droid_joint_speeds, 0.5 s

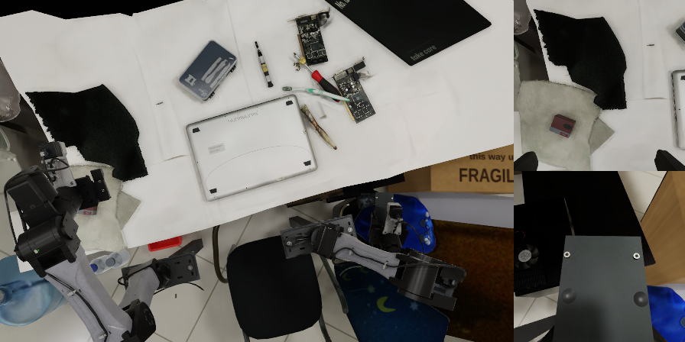R joints -122 123 36 -18 -41 -113, 5 -450 228, 67 -19 -72, -26 -97 1, 57. L joints 13 76 99 -84 6 12, 274 281 633, 49 2 -87, 1 -100 -2, 92. Camera 144 -79 1554, 6 -2 -100, -23 -97 0

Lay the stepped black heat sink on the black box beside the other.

[0.03, 0.28, 0.02, 0.23, 0.01, -0.03, 0.54, 0.00, 0.00, 0.00, 0.00, 0.00, 0.00, 0.00]
